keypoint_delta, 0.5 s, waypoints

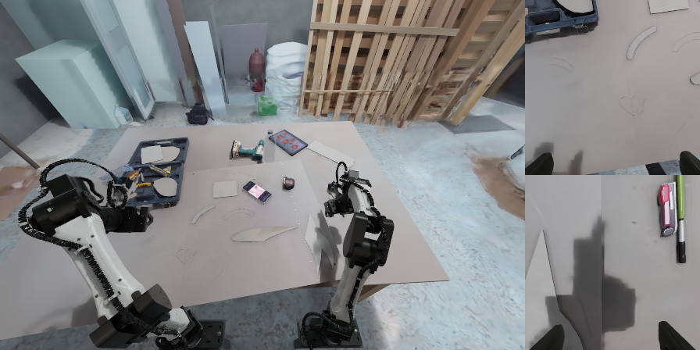R 331 790 486, -6 99 14, 98 3 20, 72. L -389 537 308, 0 88 48, 100 0 -1, 94. Camera 872, 0 74 68, 100 0 0

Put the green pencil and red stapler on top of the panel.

R559524571478489529486486561 L500500500
